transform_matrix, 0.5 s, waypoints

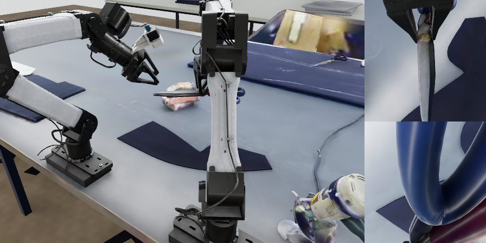R 327 36 168, -13 15 -98, -69 -72 -2, 25. L 228 137 222, 55 -54 -63, -76 -65 -11, 60. Camera -377 -412 535, 70 52 -50, 59 -80 0
right matrix: 0.709 -0.693 -0.131 0.327 -0.677 -0.721 0.152 0.036 -0.200 -0.019 -0.980 0.168; gripper: 0.025
left matrix: 0.349 -0.756 0.554 0.228 -0.536 -0.646 -0.544 0.137 0.769 -0.106 -0.631 0.222; gripper: 0.060

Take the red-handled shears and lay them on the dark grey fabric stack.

right matrix: 0.709 -0.693 -0.131 0.327 -0.676 -0.721 0.152 0.036 -0.200 -0.019 -0.980 0.168; gripper: 0.000
left matrix: 0.366 -0.728 0.579 0.284 -0.516 -0.677 -0.525 0.079 0.775 -0.107 -0.623 0.161
